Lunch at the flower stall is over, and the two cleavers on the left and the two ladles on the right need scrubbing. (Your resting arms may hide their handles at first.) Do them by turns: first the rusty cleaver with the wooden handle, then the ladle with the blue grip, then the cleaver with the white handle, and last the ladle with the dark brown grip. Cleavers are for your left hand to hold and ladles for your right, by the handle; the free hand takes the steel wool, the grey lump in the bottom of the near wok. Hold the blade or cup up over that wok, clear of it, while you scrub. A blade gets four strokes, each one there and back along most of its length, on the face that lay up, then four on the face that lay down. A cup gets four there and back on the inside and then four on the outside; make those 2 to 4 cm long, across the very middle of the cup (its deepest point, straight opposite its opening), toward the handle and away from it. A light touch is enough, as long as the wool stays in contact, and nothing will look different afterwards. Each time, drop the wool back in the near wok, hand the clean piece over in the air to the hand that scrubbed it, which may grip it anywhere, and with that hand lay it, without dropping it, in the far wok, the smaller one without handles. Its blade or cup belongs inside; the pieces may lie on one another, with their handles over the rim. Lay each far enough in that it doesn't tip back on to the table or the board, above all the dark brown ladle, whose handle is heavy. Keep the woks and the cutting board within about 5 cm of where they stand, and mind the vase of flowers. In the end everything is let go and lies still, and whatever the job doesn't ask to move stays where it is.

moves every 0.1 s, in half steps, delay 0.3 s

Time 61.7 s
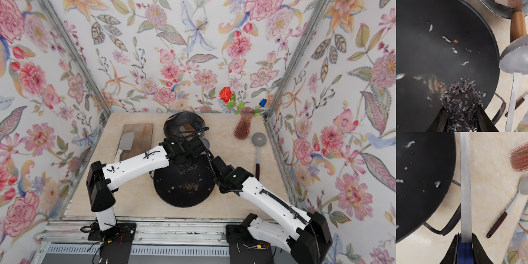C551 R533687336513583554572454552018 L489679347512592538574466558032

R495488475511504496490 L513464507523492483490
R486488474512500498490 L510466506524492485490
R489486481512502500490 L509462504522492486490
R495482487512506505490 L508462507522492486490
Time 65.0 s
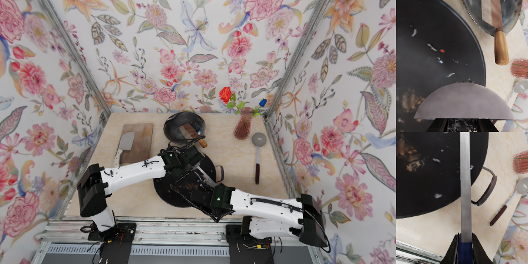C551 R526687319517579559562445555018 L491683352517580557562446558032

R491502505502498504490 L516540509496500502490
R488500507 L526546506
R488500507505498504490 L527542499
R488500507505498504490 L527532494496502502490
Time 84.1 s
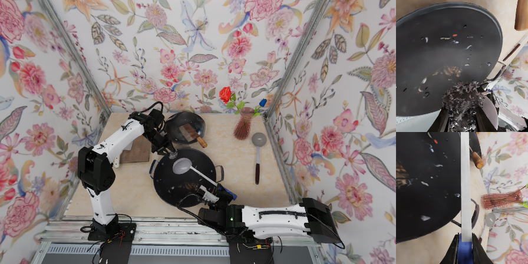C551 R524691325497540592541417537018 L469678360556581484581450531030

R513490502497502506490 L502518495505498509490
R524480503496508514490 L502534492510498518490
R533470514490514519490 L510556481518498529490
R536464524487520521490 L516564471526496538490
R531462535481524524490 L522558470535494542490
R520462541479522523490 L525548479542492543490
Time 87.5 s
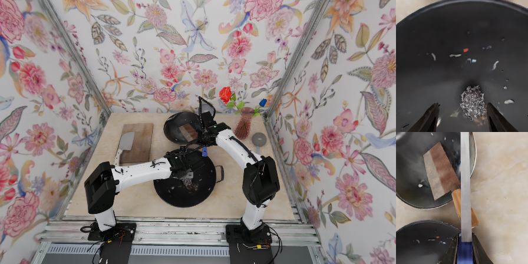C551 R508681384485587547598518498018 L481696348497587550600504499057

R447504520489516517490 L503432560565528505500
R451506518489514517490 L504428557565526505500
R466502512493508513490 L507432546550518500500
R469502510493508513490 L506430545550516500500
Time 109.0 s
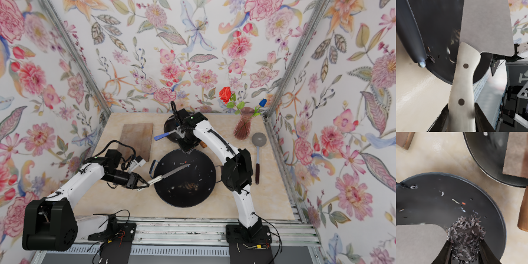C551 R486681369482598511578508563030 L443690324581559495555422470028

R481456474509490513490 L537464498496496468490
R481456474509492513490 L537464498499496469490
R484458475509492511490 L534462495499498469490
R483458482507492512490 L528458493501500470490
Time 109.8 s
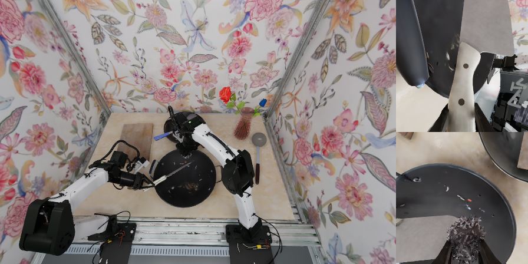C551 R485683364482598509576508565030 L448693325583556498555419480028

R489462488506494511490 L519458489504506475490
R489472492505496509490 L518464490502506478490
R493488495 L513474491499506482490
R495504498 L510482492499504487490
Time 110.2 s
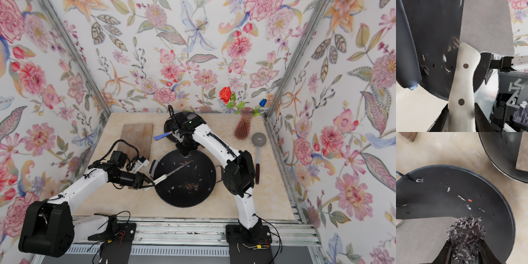C551 R484681364480597511575508565030 L448691325584554499552417479028

R496508500 L506486494500504491490
R498508501 L504492495499502494490
R500508500 L501496497
R500508500
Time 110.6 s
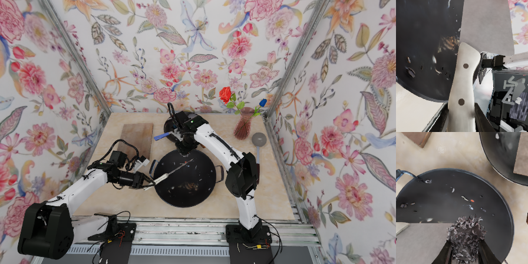C551 R483677363477596513574509567030 L450688325588548498546414477028

R500508500
R500508500
R500508500
R500508500
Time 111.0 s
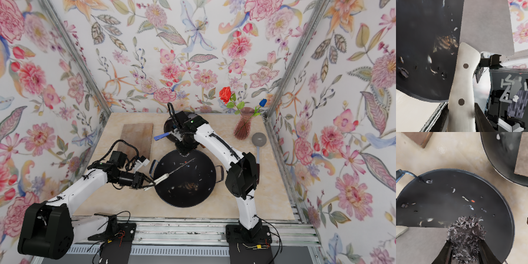C551 R483677363477596513574509567030 L450687324589546497544413477028

R500508500
R500506500
R501506502
R501506502
R509512488500500500490
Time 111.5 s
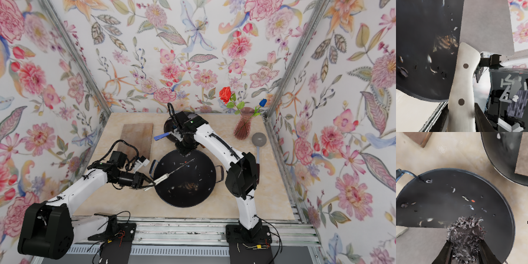C551 R483678363477596513574509567030 L450687324589546497544413477028

R518520474504500503490
R526518465503500501490
R524488469506500503490 L501498502503500501490
R513468482508504507490 L496496500
R514474481505506502490 L488492500506498499490
R489478467501506502490 L492492507508498498490
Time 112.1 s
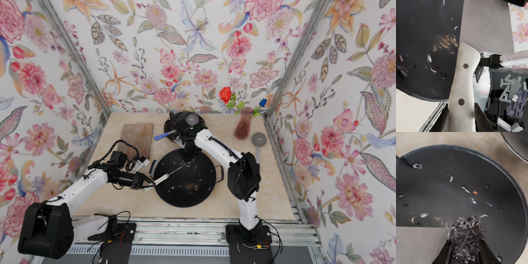C551 R486687358481598508574509567030 L450687323589546496544413478028

R467474457 L496490514508496498490
R451476440497506499490 L505494522506496499490
R446478436498506496490 L510498526504496500490
R460482449498508496490 L511500528505496502490
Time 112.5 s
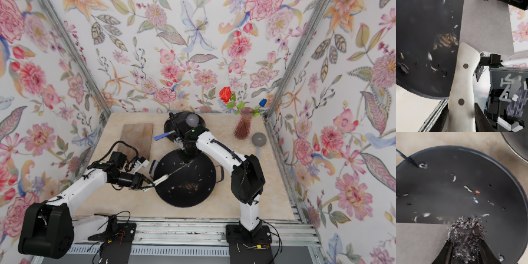C551 R485685355478597510574509567030 L450687323589546496544413477028

R462486452497508495490 L513502527
R461492453497506495490 L514502525504496503490
R467492461497506495490 L511502524
R508490493500502496490 L500500512503496501490
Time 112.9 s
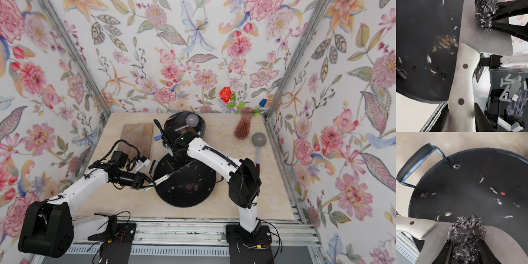C551 R473683345476597510572511569030 L452687324589545495543413477028

R552488528501502497490 L487496501
R559490532 L486496499
R571490538 L483494494504498500490
R575484536 L482492492507500501490
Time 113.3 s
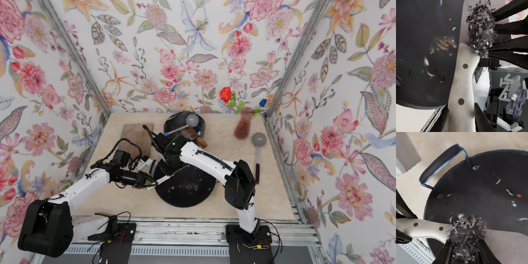C551 R468683341476597509571511570030 L453687325589545495543413477028

R567478530 L483492494506500499490
R572478536503500501490 L484488495508498498490
R573482537503502501490 L483486498508498498490
R564482529 L486484499508498498490
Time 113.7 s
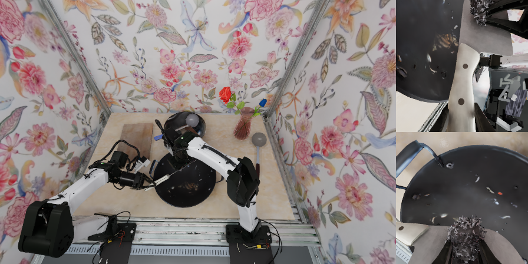C551 R478686349479597509573509568030 L451688323589546495544413478028

R518478495500502500490 L499488510508496498490
R475472463498504501490 L508490523508496498490
R467472457 L511490524508496498490
R459474450 L513494527506496499490
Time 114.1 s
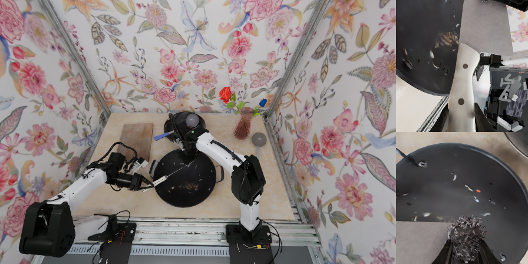C551 R487686356479597510575509566030 L448688322589546496544413478028

R460480449497508495490 L513498527
R465484453497508495490 L513500527503496501490
R459486450497504495490 L512502525
R459490450497504495490 L514502525
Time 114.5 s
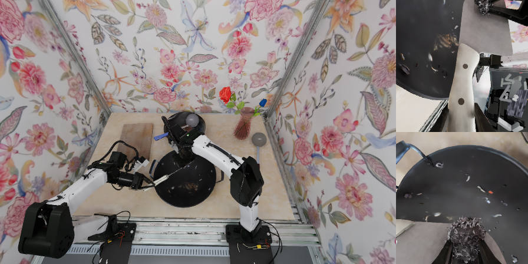C551 R480685350477597510573510568030 L450687323589546496544413477028

R469492460497504495490 L510500522
R510490492500502496490 L499498510505498502490
R553490526501502497490 L487496498
R558492530 L487496498
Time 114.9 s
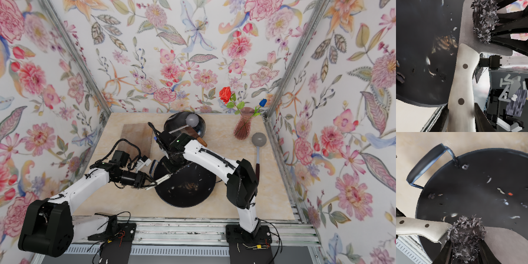C551 R470683342477597510571510569030 L452687325589545495543413478028

R571490538 L484494495
R573482537 L483492494506498499490
R567478530 L483490494506498499490
R572478536501500502490 L482488496508498498490
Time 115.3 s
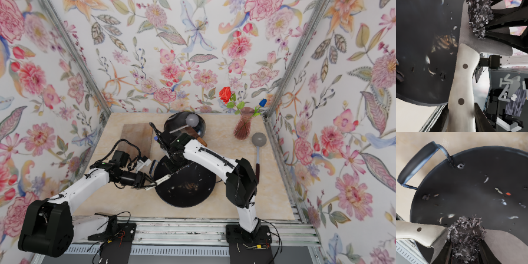C551 R473685345479597510573509568030 L452687324589545495543413478028

R575482536500500500490 L483486498508498498490
R563484527 L486486499508498498490
R519480494500502500490 L499488510508498498490
R476476461500504500490 L510490522508496498490
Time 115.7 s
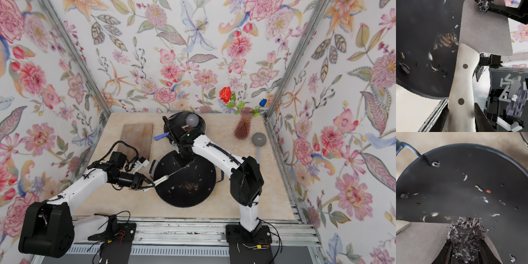C551 R483686353479597510574509567030 L449688323589546496544413478028

R466474455 L511490524508496498490
R460474449 L513494527506496499490
R460474452499508498490 L512498530504494500490
R464476456498508496490 L511500528504494500490
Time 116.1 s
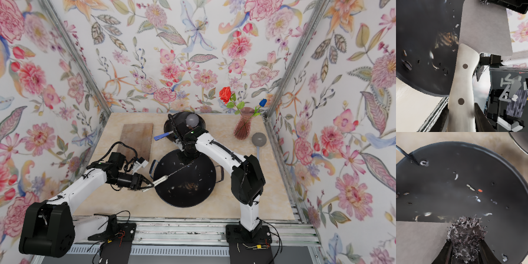C551 R484686353479597509573509567030 L449688323589546496544413478028

R457476451498506496490 L511500528504496503490
R457486451497504495490 L514502525
R468492458496504493490 L512502521
R510492492498502496490 L500496512505498502490
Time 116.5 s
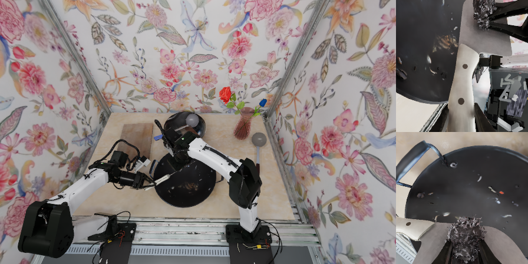C551 R475684346477597510572510569030 L451687324589545496543413477028

R553490530501502497490 L488494500504498500490
R561490535 L486494499
R572486540 L484492495506498499490
R571480538 L483488494508498498490
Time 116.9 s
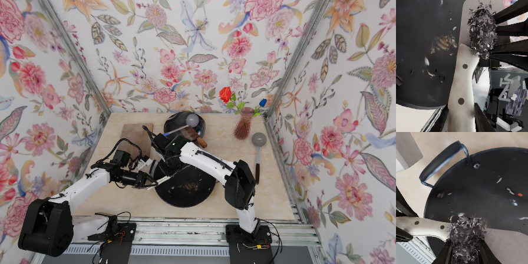C551 R469684340477597509571510570030 L453688325589545495543413478028

R563476531504496503490 L484486493508498498490
R569478535504500503490 L484486495508498498490
R575484536501502502490 L484486495508498498490
R564484529 L487486498505498497490
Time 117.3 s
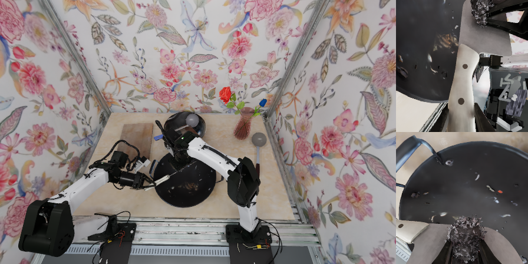C551 R478686348479597509573509568030 L451688323589546495544413478028

R519480497500502500490 L499488510505496497490
R474476462500504500490 L510490522508496498490
R466476455 L510490522508496498490
R459474450499504498490 L512494525506496499490
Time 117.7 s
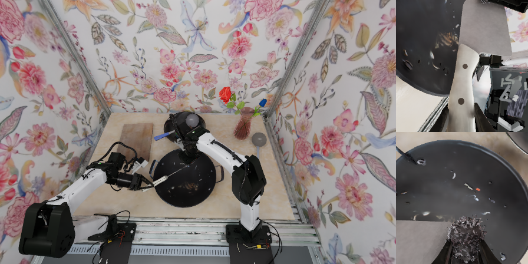C551 R488687356479597510575509566030 L448688322589546496544413478028

R459474454499508498490 L511498528504494500490
R463476459498508496490 L511500528
R457484451498506496490 L514502525503496501490
R455490452497504495490 L514504522
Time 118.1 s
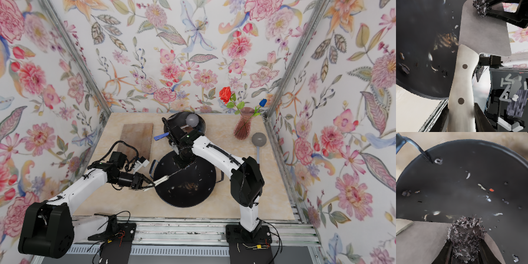C551 R479685349478597510573510568030 L450687324589546496544413477028

R464492460497504495490 L512502521
R508490493498502496490 L499498510503498501490
R552490528501502497490 L487496498
R560490531 L486496496
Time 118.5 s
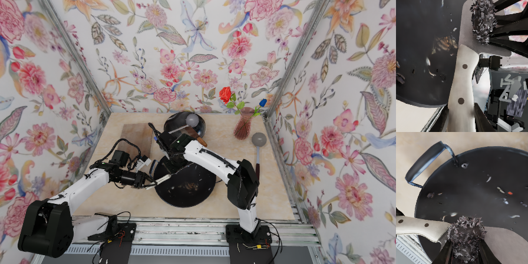C551 R470683342477597510571510569030 L452687325589545496543413477028

R573488537 L484494493
R572482536 L482490492506498499490
R565476530 L484490493506500499490
R569478535502498504490 L484488495508498498490
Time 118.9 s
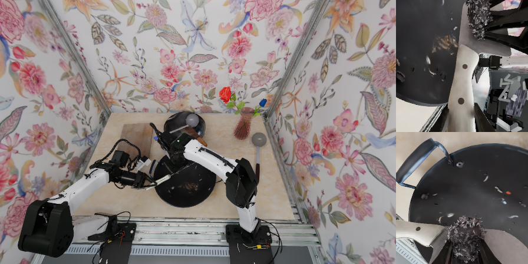C551 R475686346480598509573509568030 L452688324589546495544413478028

R575482536501500502490 L485486497508498498490
R562484525 L487486498508498498490
R528476514 L498492505504498500490
R494470501501500502490 L509498513503498501490
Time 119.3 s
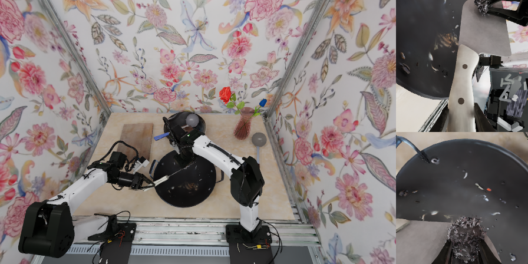C551 R483686352479597509573509567030 L449688323589546496544413478028

R478460514502498504490 L512500514501498502490
R475454534503500505490 L511504512499498503490
R496460534503500505490 L507506508491494505490
R521462521503500505490 L504508507484490509490
